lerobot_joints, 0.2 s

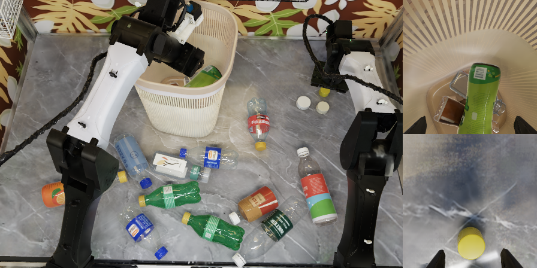R joints -1 144 130 -61 10 14, 546 -347 43, 24 -19 -95, -32 -94 10, 49. L joints -23 133 143 -66 12 10, 513 61 213, 43 -38 -82, -59 -81 6, 83. Camera -20 20 912, 42 0 -91, 2 -100 1
{"right_j1.pos": -0.9, "right_j2.pos": 143.9, "right_j3.pos": 130.0, "right_j4.pos": -61.2, "right_j5.pos": 9.7, "right_j6.pos": 14.0, "right_grip.pos": 52, "left_j1.pos": -23.1, "left_j2.pos": 133.2, "left_j3.pos": 143.5, "left_j4.pos": -66.5, "left_j5.pos": 11.9, "left_j6.pos": 9.9, "left_grip.pos": 87}

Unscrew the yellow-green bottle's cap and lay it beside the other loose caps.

{"right_j1.pos": -0.8, "right_j2.pos": 132.1, "right_j3.pos": 119.8, "right_j4.pos": -57.7, "right_j5.pos": 9.8, "right_j6.pos": 13.0, "right_grip.pos": 52, "left_j1.pos": -22.9, "left_j2.pos": 120.5, "left_j3.pos": 139.1, "left_j4.pos": -65.5, "left_j5.pos": 10.4, "left_j6.pos": 3.4, "left_grip.pos": 88}
